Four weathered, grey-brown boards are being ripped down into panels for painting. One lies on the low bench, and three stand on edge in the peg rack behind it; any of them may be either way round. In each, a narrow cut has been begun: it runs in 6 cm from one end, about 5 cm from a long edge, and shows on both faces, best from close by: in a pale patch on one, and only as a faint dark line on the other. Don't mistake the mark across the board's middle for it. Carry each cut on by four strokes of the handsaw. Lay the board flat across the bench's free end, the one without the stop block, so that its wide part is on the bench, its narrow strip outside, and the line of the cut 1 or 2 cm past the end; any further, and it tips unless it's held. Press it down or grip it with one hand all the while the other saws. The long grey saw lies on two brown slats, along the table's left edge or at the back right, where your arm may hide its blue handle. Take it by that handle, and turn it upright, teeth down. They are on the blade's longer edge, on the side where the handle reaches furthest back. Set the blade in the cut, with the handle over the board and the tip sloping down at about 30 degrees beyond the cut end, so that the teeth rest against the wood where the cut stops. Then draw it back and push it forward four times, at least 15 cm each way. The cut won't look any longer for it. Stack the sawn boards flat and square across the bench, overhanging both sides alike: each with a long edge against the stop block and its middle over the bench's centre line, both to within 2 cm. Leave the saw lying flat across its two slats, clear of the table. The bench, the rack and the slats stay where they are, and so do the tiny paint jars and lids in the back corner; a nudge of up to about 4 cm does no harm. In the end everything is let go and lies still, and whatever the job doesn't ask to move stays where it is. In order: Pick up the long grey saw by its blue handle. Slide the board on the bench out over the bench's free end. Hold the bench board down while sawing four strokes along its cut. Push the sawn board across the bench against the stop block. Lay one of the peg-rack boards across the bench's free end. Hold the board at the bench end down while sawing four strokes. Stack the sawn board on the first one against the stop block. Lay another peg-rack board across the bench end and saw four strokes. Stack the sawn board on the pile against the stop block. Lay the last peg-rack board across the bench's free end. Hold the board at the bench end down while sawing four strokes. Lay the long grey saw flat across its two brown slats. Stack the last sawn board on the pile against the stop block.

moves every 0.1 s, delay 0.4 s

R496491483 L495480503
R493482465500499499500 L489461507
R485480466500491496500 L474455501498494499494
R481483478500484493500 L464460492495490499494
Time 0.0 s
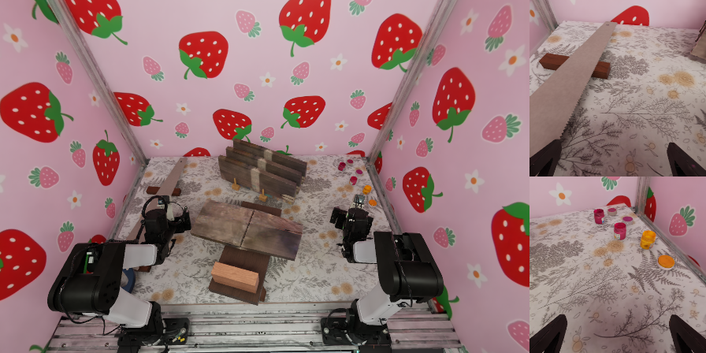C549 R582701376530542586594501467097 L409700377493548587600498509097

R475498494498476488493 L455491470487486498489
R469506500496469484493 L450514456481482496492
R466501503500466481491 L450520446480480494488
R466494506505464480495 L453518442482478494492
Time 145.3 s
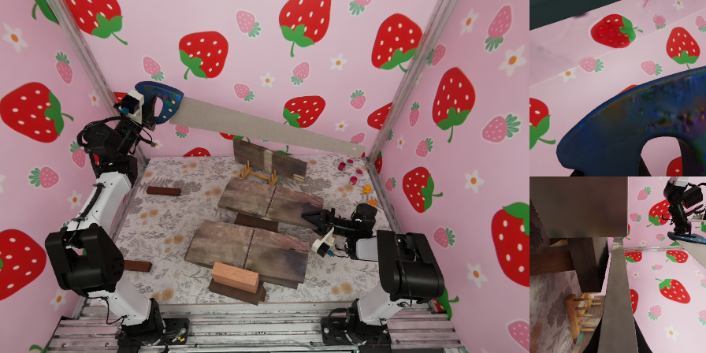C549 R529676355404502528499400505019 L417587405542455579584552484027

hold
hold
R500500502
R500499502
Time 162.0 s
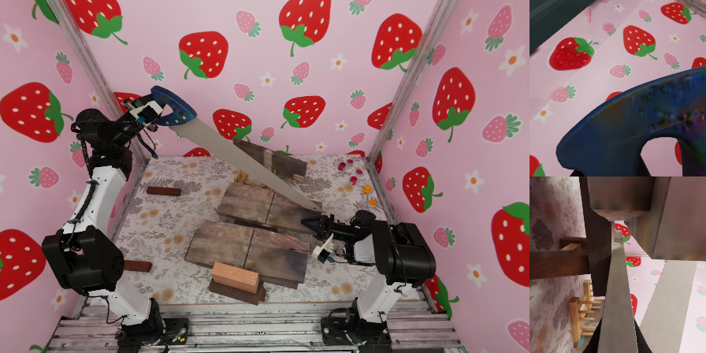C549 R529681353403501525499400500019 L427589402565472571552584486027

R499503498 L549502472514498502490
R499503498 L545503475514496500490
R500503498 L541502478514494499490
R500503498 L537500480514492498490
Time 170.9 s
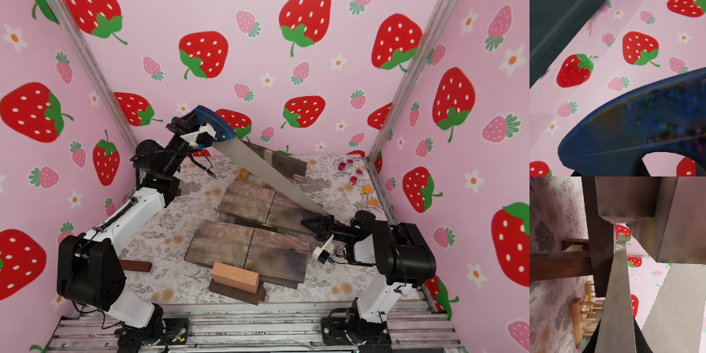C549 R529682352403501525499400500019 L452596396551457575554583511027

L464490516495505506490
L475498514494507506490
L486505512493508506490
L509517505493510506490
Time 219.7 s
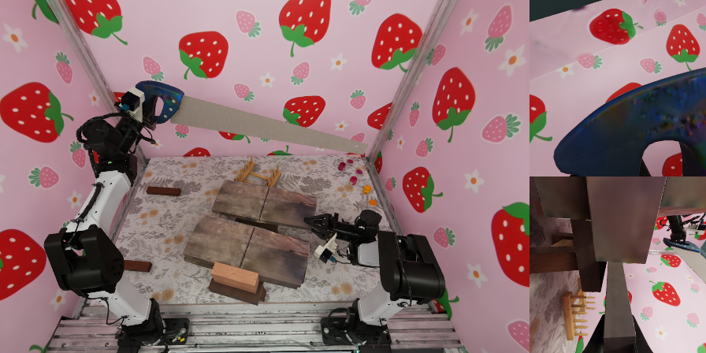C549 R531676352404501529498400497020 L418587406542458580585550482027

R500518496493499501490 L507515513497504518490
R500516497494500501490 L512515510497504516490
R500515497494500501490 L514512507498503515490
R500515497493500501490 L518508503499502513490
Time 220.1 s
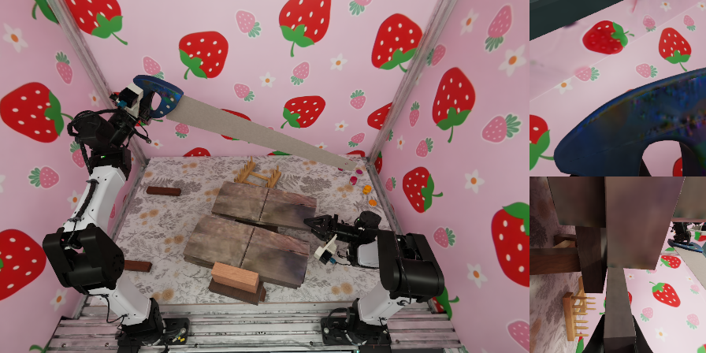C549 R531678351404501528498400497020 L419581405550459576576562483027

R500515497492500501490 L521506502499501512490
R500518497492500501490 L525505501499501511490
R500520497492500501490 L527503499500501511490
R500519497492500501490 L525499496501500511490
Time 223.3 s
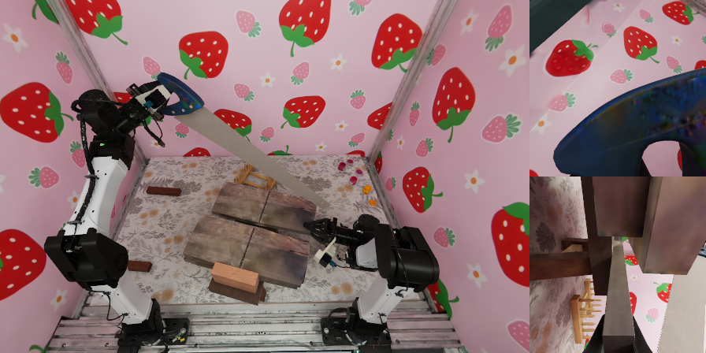C549 R531681350404501527499400499019 L434581403564475573551584484027

R500505500497501500490 L510507488505501502490
R500505500497501500490 L514506486505501503490
R500505500497501500490 L517506485505501504490
R500505500497501500490 L518507485504502504490
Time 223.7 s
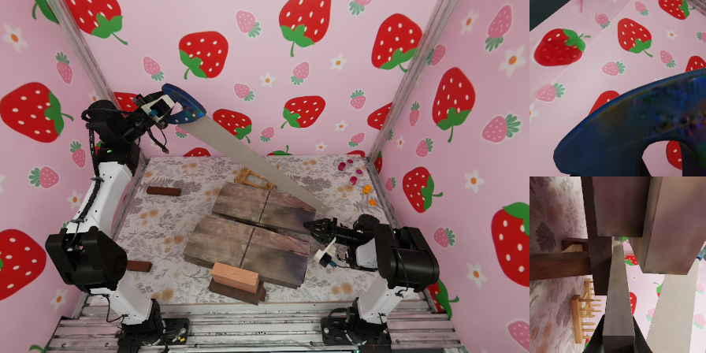C549 R531681350404501527499400499019 L433589405563477574553583481027

R500505500497501500490 L517509485504502503490
R500505500497501500490 L517511486503502503490
R500505500497501500490 L517512487503501503490
R500505500497501500490 L517509486502501502490
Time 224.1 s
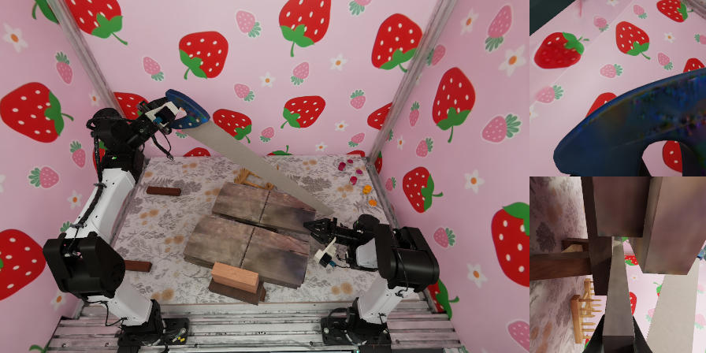C549 R531681350404501527499400499019 L437591401563476574553583482027

R500505500497501500490 L517507485502502501490
R500505500497501500490 L517507484502502501490
R500505500497501500490 L517508484502503501490
R500505500497501500490 L518510485501503501490
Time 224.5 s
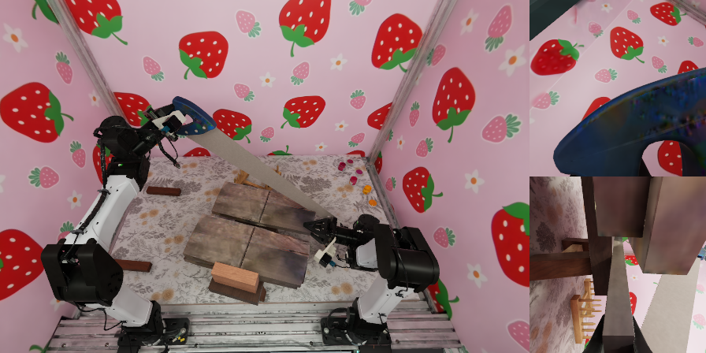C549 R531681350404501527499400499019 L441594398564475573551584484027

R500505500497501500490 L519511485500503501490
R500505500497501500490 L520512485500504501490
R500505500497501500490 L521513486500504500490
R500505500497501500490 L521514488500505500490
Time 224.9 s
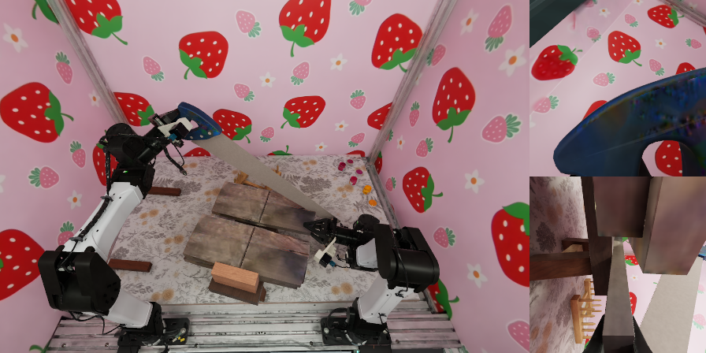C549 R531681350404501527499400499019 L445596394563474573551585486027

R500505500497501500490 L523517495500505500490
R500505500497501500490 L524519500500505501490
R500505500497501500490 L525522505502503502490
R500505500497501500490 L525526510503502503490
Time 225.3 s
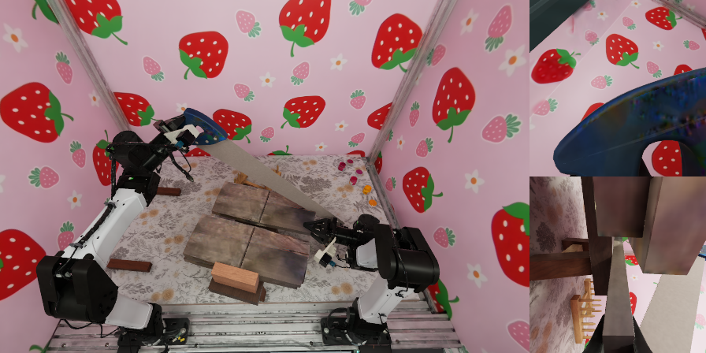C549 R531681350404501527499400499019 L449598390563473573551585488027

R500505500497501500490 L523528511502501502490
R500505500497501500490 L519525509
R500505500497501500490 L502510508502498500490
R500505500497501500490 L488496508504497500490
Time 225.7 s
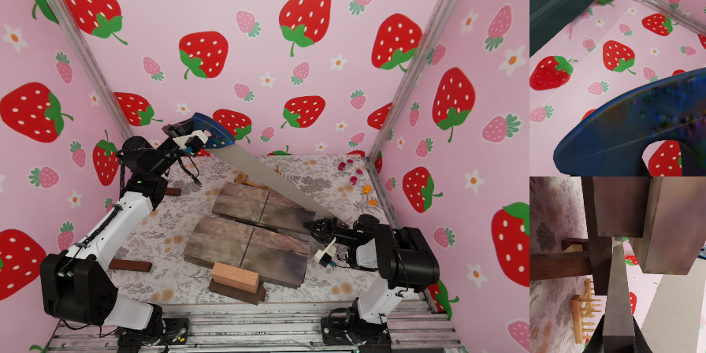C549 R531681350404501527499400499019 L455600389564471571551586489027

R500505500497501500490 L472486513503497500490
R500505500497501500490 L459480517502497501490
R500505500497501500490 L450474521501497501490
R500505500497501500490 L447474523500497501490
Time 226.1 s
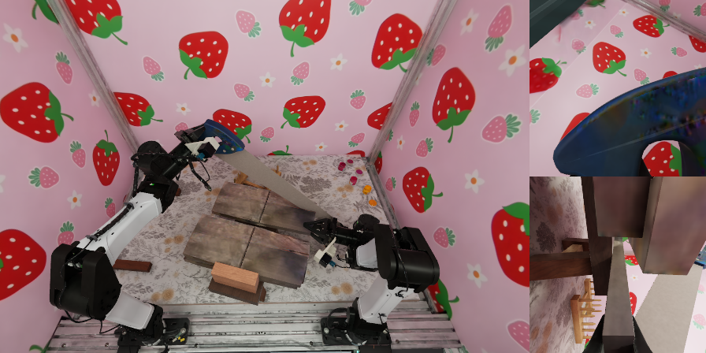C549 R531681350404501527499400499019 L460606390566473570549586487027

R500505500497501501490 L447478524499497501490
R500505500497501501490 L448482525497498501490
R500505500497501500490 L449484525496498501490
R500504500497501500490 L450486525496499501490
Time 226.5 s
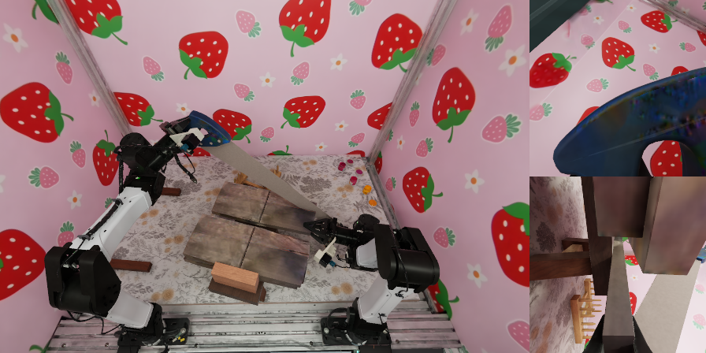C549 R531681350404501527499400499019 L449599393565472571550586488027

R500505500497501500490 L461495520495501500490
R500505500497501500490 L471503517493502498490
R500505500497501500490 L484511513493502498490
R500505500497501500490 L493513511494503499490
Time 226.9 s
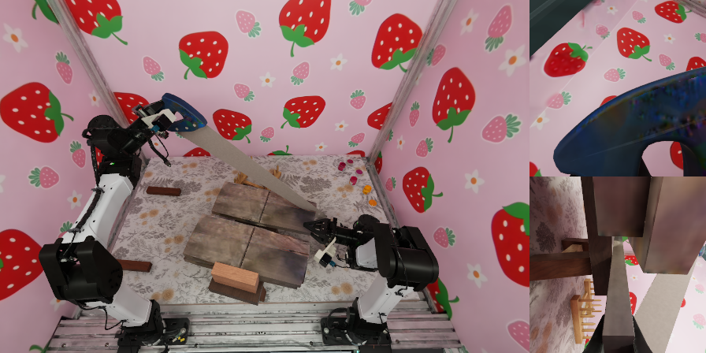C549 R531681350404501527499400499019 L433590399563472572550586489027

R500505500497501500490 L498514510494503499490
R500505500497501500490 L498514510494502499490
R500505500497501500490 L498514510494502499490
R500505500497501500490 L498514510494502499490
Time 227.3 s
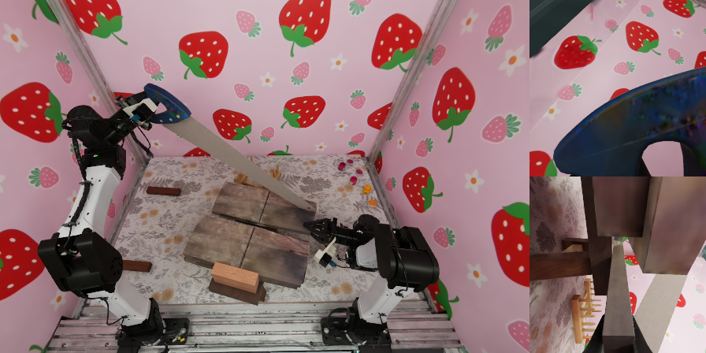C549 R531681350404501527499400499019 L424586401563472573551585489027

R500505500497501500490 L498514509495502499490
R500505500497501500490 L499512506495502499490
R500505500497501500490 L501507502497502500490
R500505500497501500490 L503503499
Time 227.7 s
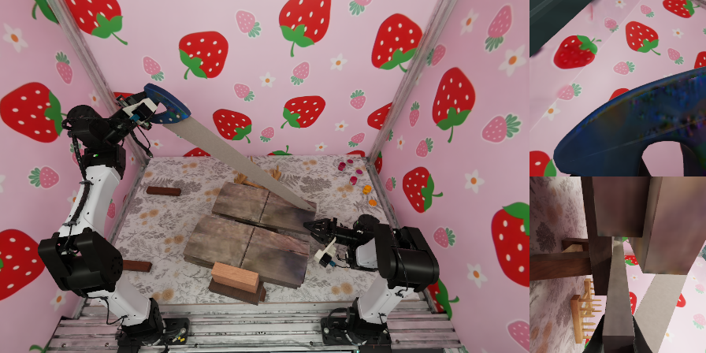C549 R531681350404501527499400499019 L424586401563473573551585488027

R500505500497501500490 L503502499
R500505500497500500490 L503502499
R500505500497501500490 L503502499
R500505500497501500490 L503502499
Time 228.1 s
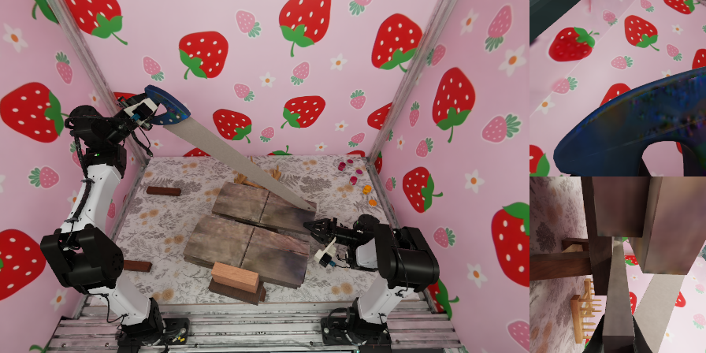C549 R531681350404501527499400499019 L422589404562474574552584486027

R500505500497501500490 L503502499
R500505500497501500490 L503501499
R500505500497501500490 L503501499
R500505500497501500490 L503501499
R500505500497501500490 L502502499
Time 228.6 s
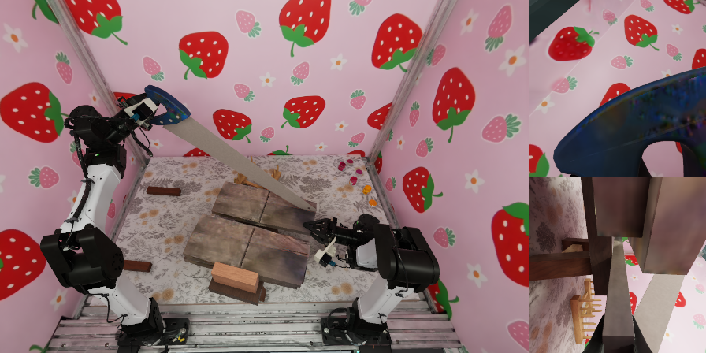C549 R531681350404501527499400499019 L422589404562474574552584485027

R500505500497501500490 L502502499
R500505500497501500490 L501502499
R500505500497501500490
R500505500497501500490
R500505500497501500490 L507501498502500502490
R500505500497500500490 L514501497505499504490
R500505500497501500490 L529509492505499503490
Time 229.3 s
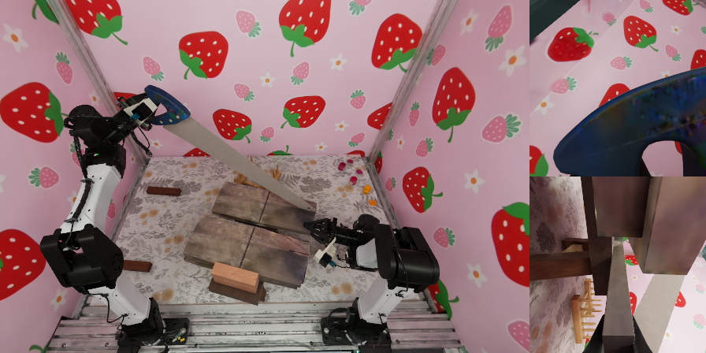C549 R531681350404501527499400499019 L422589404563475573552584485027

R500505500497501500490 L543517487506500503490
R500505500497501500490 L552518480508500503490
R500505500497501500490 L553511474511499504490
R500505500497501500490 L551505472513498503490
R500504500497501500490 L547502473514496502490
R500504500497501500490 L542501476514494501490
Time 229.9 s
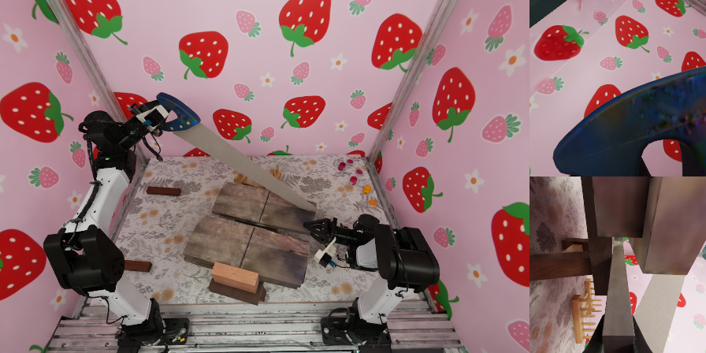C549 R531681350404501527499400500019 L431596404565477573552583480027

R500504500 L537502479514492500490
R500504500 L524495484515490499490
R500504500 L512487487515489498490
R500504500 L490474495516487498490
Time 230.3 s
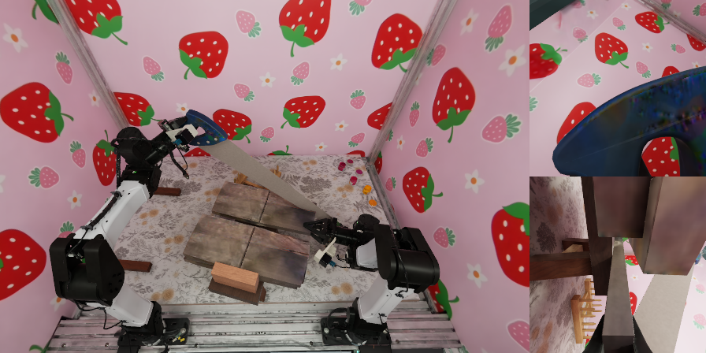C549 R531681350404501527499400500019 L450605396570477568549585478027

R500504500 L474465500515486498490
R500504500 L456457506514485499490
R500504500 L442450511513485499490
R500504500 L432444514513485500490
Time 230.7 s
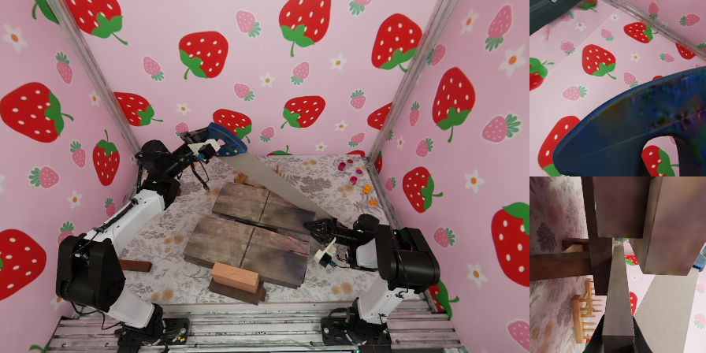C549 R531682350404501527499400500019 L463611392572476565547586479027

R500504500 L431445516512485501490
R500504500 L433449518511486501490
R500504500 L434456522508486501490
R500504500 L435462524506486500490
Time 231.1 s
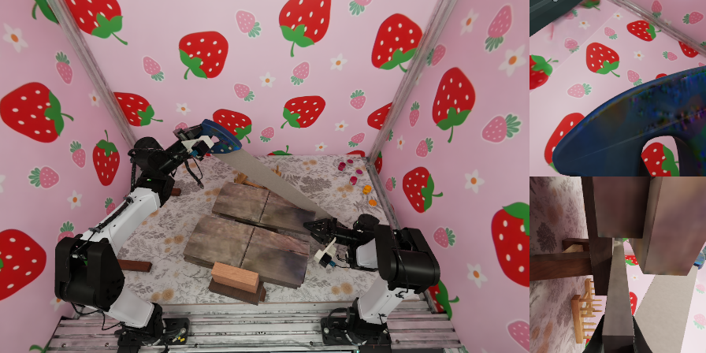C549 R531682350404501527499400500019 L456607393571476566548586480027

R500504500 L436464523506487500490
R500504500 L448470519506488500490
R500504500 L458475515506489500490
R500504500 L480486508506491501490
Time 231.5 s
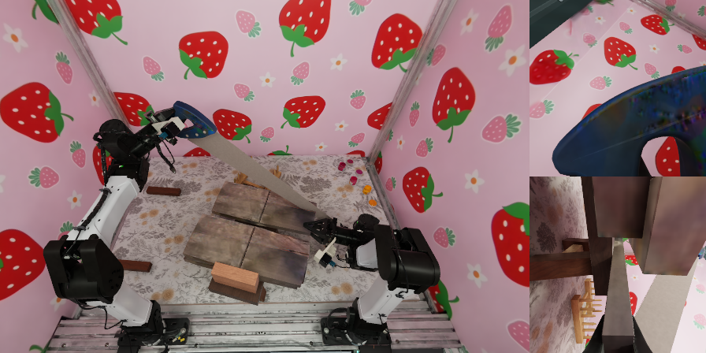C549 R531681350404501527499400500019 L439595398570475567548586482027

R500504500 L497494503506492501490
R500504500 L516504496507493501490
R500504500 L529512491507493501490
R500504500 L541512484510493501490
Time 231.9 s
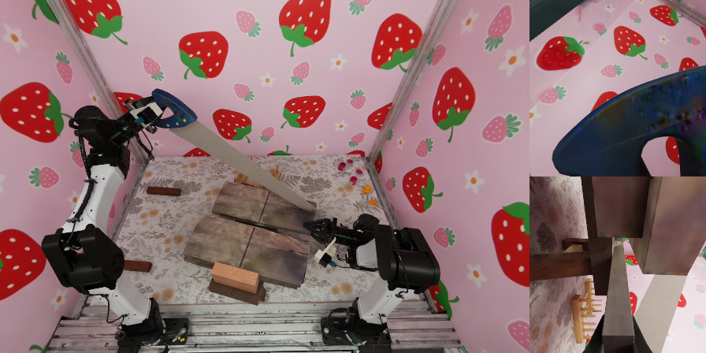C549 R531681350404501527499400500019 L427590402569477569548585480027

R500504500 L545502478514493502490
R500504500 L544497475516493502490
R500504500 L541496476517492501490
R500504500 L536497478516491500490
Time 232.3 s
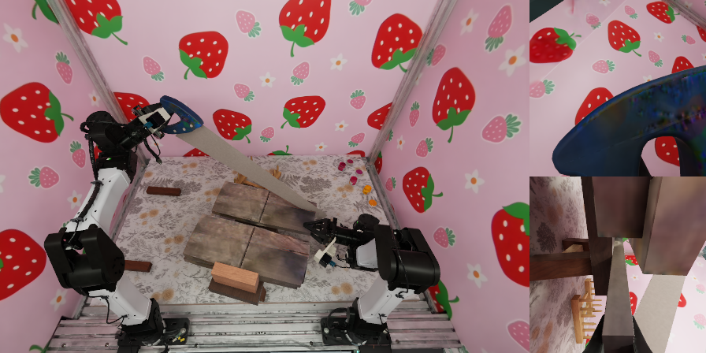C549 R531681350404501527499400500019 L433598403568480570550583475027

R500504500 L533498481516490499490
R500504500 L521490485516488498490
R500504500 L510483488517487498490
R500504500 L488471495517485498490
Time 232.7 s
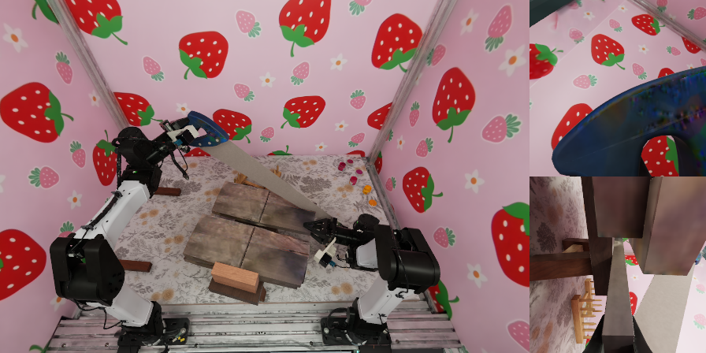C549 R531682350404501527499400500019 L451606396571479567548584476027

R500504500 L471462500517484498490
R500504500 L453454506515484498490
R500504500 L439447511515483499490
R500504500 L429440515514484500490
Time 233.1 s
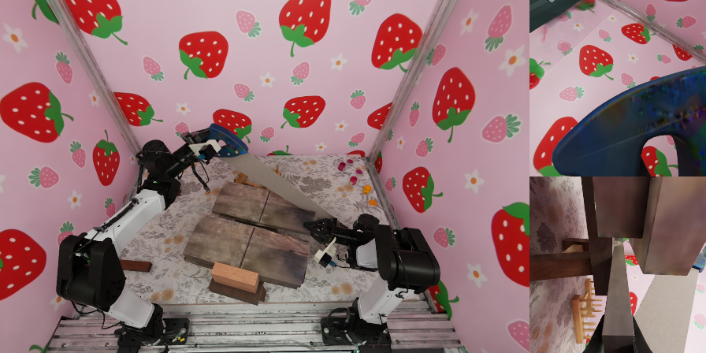C549 R531682350404501527499400500019 L464612392573477564547586477027

R500504500 L428440516514484501490
R500504500 L429444518513484501490
R500504500 L432453522510484501490
R500504500 L434460525508485500490
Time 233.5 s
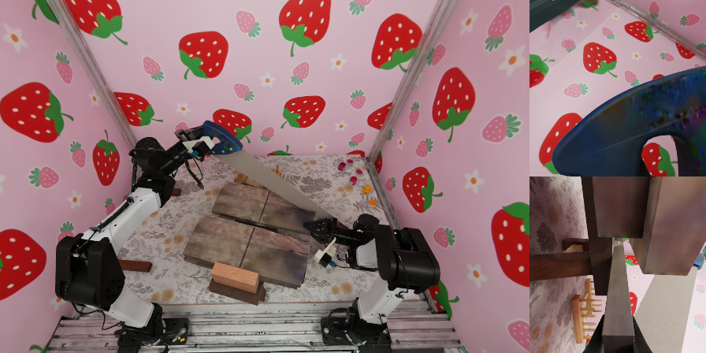C549 R531682350404501527499400500019 L457608393572477565547585477027

R500504500 L435463524507485500490
R500505500 L447473520504488499490
R500504500 L459483515501491497490
R500504500 L473488510502492498490
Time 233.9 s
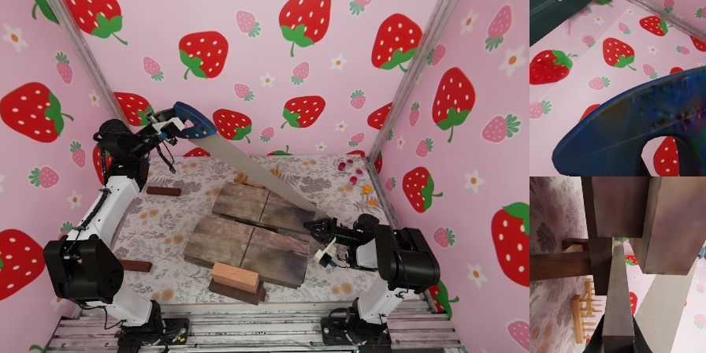C549 R531681350404501527499400500019 L440596397571476566547586481027

R500504500 L482490508503492498490
R500504500 L487489506504492499490
R500504500 L489488505505492499490
R500504500 L489488505505492499490
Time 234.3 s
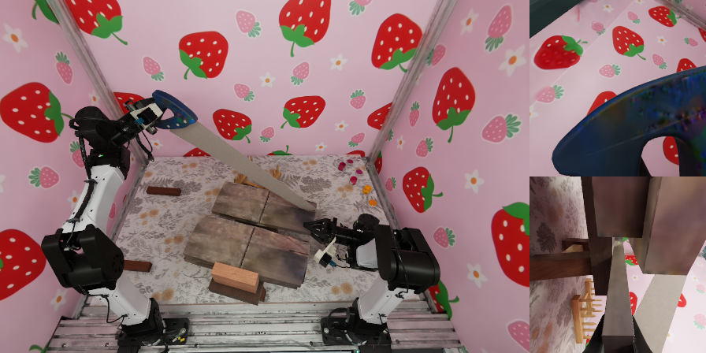C549 R531681350404501527499400500019 L427591402569478569549585478027

R500504500 L488488505505492499490
R500504500 L489489505505492499490
R500504500 L489490505504492499490
R500504500 L490492505504493499490
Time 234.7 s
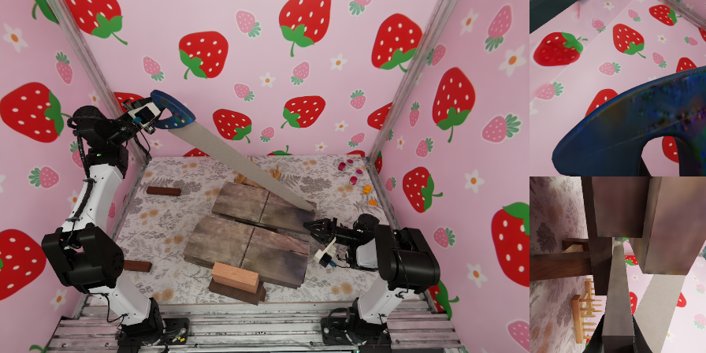C549 R531681350404501527499400500019 L426592403569478569549584477027

R500504500 L490493505504493499490
R500504500 L491493505504493499490
R500504500 L491493505504493499490
R500504500 L491493505504493499490
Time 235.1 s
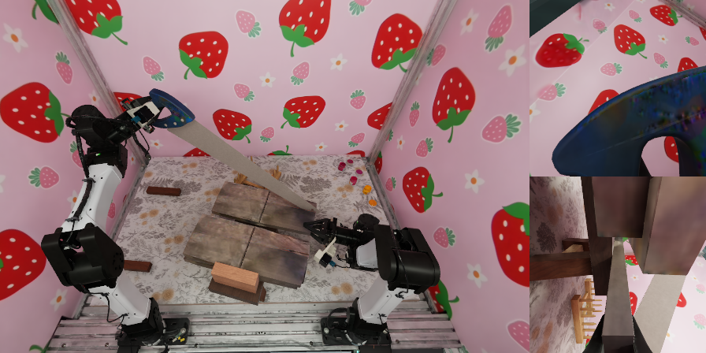C549 R531681350404501527499400500019 L426591402569478569549585478027

R500504500 L492493505504493499490
R500504500 L492494504503494499490
R500504500 L494494502503495499490
R500504500 L496495501503497500490
R500504500 L497496500503498500490
R500504500 L499497499
R500504500
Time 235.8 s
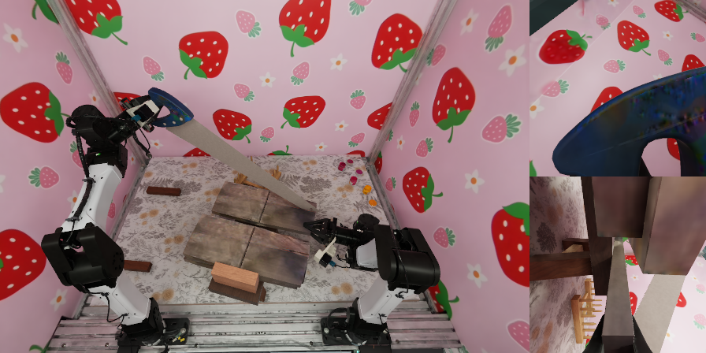C549 R531681350404501527499400500019 L424590404566477571551584480027

R500504500
R500504500 L502502499
R500504500 L502503499
R500504500 L502504499
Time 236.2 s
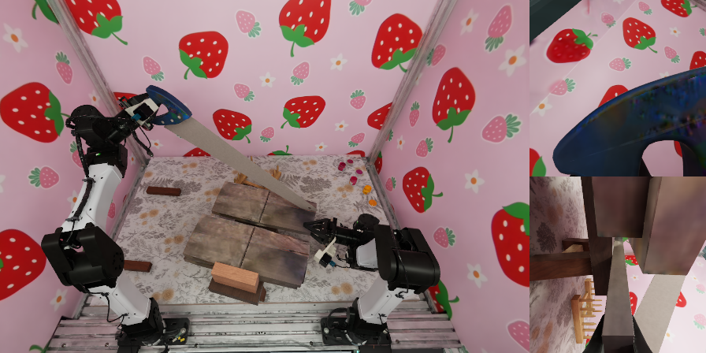C549 R531681350404501527499400500019 L423589404564474573552584485027

R500504500 L502504499
R500504500 L502503499
R500504500 L502504499
R500504500 L501496500505495502490
R500504500 L500488502512488503490
R500504500 L517497496512489503490
R500504500 L533505489511492503490
R500504500 L547512480509496503490
R500504500 L562512472510501505490
